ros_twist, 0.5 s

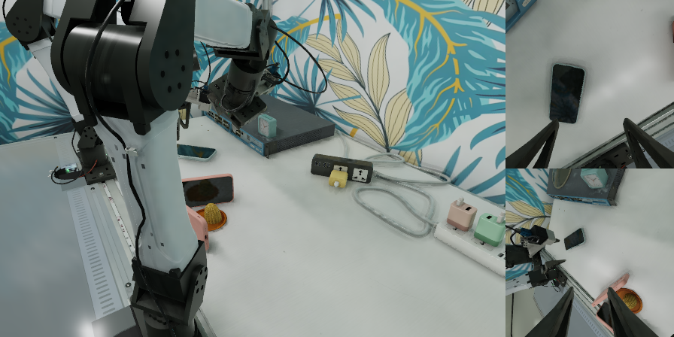R 254 -22 195, 14 64 -76, 33 -75 -57, 46. L 217 197 104, 16 -14 -98, -61 -79 2, 87. Camera -59 -598 432, 48 74 -48, 84 -54 0

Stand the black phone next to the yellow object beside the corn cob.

right_twist: {linear: {x: -0.040, y: 0.088, z: 0.009}, angular: {x: 0.11, y: -0.01, z: -0.08}}
right_gripper: {position: 0.045}
left_twist: {linear: {x: 0.012, y: 0.090, z: -0.044}, angular: {x: -0.07, y: -0.07, z: -0.15}}
left_gripper: {position: 0.091}
